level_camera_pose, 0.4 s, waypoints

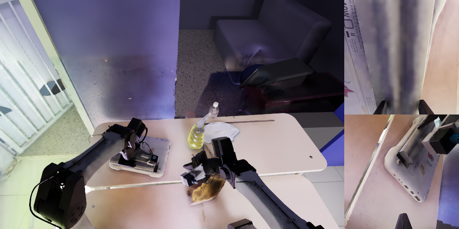R 72 677 344, -74 61 30, -32 -70 64, 0. L -164 732 392, -5 99 14, -18 13 -98, 36. Camera 800, 1 73 68, 100 -2 0
R518669336426561530468430564000 L459683348495599514482513402036

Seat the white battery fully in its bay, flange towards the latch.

L461680348499599517480517403032
